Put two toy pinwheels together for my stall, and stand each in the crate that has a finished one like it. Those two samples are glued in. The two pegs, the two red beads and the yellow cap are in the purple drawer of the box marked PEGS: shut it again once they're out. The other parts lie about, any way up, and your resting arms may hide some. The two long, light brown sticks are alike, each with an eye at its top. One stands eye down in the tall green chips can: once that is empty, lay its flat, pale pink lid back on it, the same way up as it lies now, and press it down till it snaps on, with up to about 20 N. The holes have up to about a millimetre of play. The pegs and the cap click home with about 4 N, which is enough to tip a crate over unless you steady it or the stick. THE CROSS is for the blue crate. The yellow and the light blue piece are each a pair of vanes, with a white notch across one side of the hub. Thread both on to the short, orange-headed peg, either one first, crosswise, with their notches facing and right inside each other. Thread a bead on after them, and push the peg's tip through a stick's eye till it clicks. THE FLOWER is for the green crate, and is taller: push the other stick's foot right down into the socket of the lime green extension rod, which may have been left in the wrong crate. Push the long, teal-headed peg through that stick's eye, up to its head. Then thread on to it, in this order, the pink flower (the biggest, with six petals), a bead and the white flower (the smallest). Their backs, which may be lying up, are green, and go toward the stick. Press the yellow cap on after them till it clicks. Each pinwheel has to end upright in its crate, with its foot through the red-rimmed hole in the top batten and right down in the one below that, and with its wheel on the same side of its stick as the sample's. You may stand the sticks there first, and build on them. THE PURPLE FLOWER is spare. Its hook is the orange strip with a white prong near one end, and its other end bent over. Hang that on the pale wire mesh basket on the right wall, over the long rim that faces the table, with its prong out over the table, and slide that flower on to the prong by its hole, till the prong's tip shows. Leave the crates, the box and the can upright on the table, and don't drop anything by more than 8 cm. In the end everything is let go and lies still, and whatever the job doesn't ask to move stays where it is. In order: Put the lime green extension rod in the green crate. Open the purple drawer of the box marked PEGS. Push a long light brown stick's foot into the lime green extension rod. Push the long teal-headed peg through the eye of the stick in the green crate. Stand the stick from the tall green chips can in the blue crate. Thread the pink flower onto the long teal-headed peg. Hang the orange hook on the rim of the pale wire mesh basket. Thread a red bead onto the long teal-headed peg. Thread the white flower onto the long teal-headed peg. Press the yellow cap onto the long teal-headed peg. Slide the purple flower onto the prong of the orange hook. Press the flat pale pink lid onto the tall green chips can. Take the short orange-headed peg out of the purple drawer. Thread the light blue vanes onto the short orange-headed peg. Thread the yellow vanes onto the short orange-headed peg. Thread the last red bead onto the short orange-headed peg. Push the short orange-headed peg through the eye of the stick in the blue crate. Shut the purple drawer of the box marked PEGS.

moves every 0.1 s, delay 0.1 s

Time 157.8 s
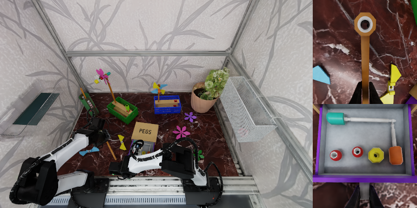C550 R474711314508586550599500484014 L419702348496592539583481552009

hold
hold
R499500500499501501518 L513492508503505496492
R499500500499501501518 L525485514505509492492
R499500500499500501515 L532482517507511490492
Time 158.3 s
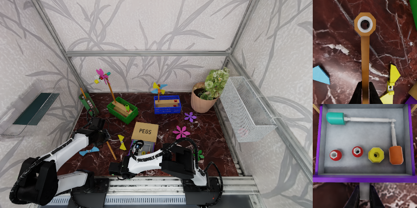C550 R473711314507586550599502483030 L421700349498591541584479550009

R501490497 L538481519508513488492
R502481494 L541483520508514487492
R503474493 L540483520508514487492
R506466500498499501500 L543483522509515486492
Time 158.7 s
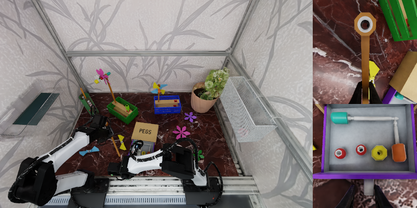C550 R471709313506587549599503484030 L431694354513588547586467539009

R510459509497499504500 L545484522509516486492
R510454514496499506500 L544485521509515487492
R513457525496497509500 L545484522510515487492
R517465533496495510500 L546483522511515487492
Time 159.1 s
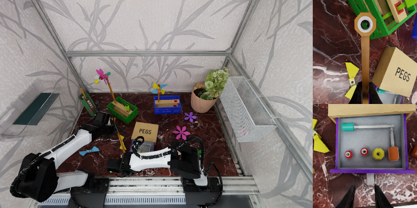C550 R472698316499588547598510483030 L442690359527582550586456526009

R519472537497493511500 L547483522511515486492
R518475537499491513500 L548482521512516486492
R514475535502490515500 L548482521512516486492
R511475534504489516500 L548481520513516486492
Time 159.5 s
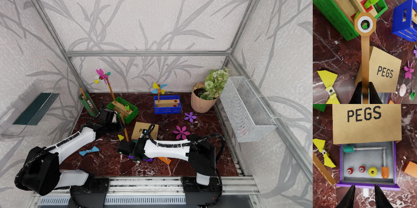C550 R480691328489589544596521483030 L454687363542575552583445512008

R510473535506488516500 L549481519513516486492
R510472536508487515500 L549481517513516485492
R510471536510486515500 L550481516513516485492
R508470537511485514500 L549481513513516485492
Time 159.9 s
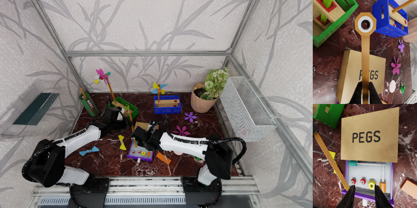C550 R485685339474585547593535489030 L466685367556565551577436497009

R506468537512483512500 L549481511514516485492
R504467537512483511500 L549481510514516485492
R500467537510481509505 L536483508511512488492
R497468537508479508505 L524485507509508491492
